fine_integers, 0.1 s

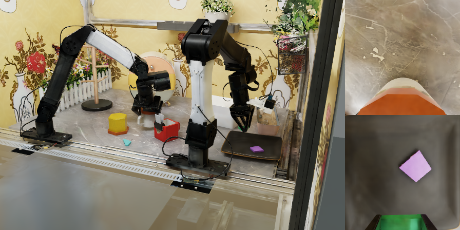R 225 -414 86, -4 -25 -97, -100 7 2, 43. L 269 -6 60, 47 13 -87, 20 -98 -4, 70. Camera -887 -568 528, 87 34 -34, 37 -93 0
22524,-41409,8613,20064,-21385,2293,4319,26896,-635,6018,-29451,-2881,-7629,6953

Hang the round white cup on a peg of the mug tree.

22520,-41408,8612,20061,-21377,2269,3608,28911,2535,9314,-28939,-478,-6667,5770
